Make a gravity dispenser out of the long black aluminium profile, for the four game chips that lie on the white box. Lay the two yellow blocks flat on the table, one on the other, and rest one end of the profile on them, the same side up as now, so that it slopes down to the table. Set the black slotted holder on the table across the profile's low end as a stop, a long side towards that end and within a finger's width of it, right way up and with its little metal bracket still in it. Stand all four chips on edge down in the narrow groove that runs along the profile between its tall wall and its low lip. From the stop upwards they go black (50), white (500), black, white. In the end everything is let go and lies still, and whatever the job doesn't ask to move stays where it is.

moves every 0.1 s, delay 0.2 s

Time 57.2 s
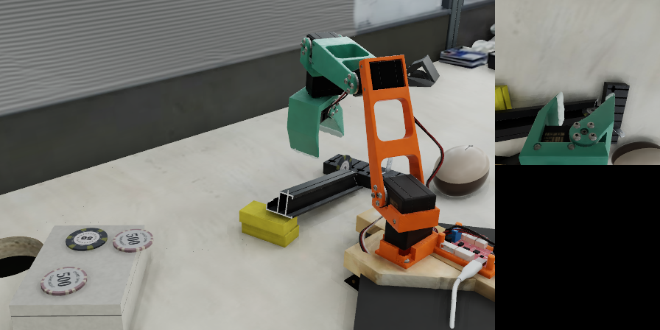C525 R519572422497598517442512419045

R481487480513494509500
R481489480513493510500
R482490480512492511500
R482492480510491511500
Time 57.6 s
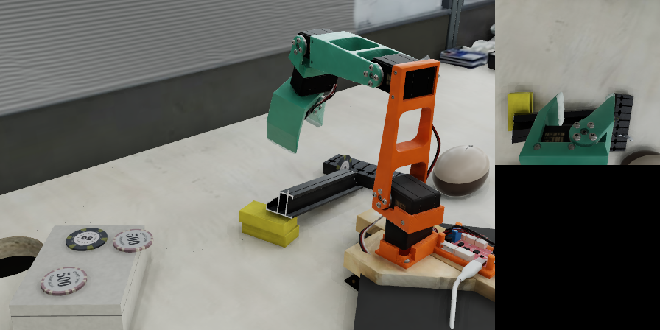C525 R511567416485593534447521418045

R481493480509491512500
R482495480508490513500
R483496481507490513500
R482498480505489513500
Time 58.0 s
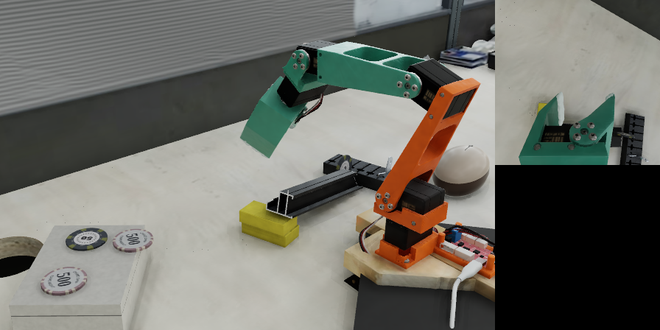C525 R503563407465582544454525415045

R482498480504489513500
R483499480503489514500
R482499481503489515500
R483502481501489513500
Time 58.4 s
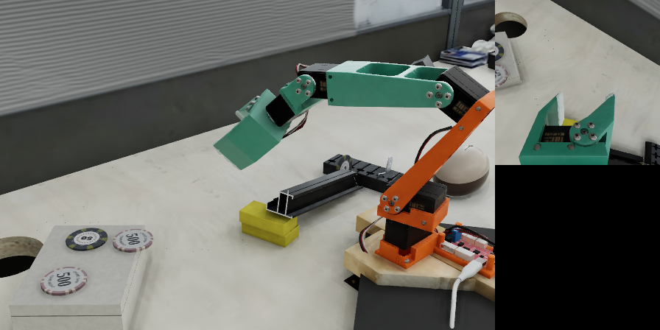C525 R494562398440568543464524410045

R483503480500490513500
R483504480499490514500
R484506481498491513500
R485507481497491513500
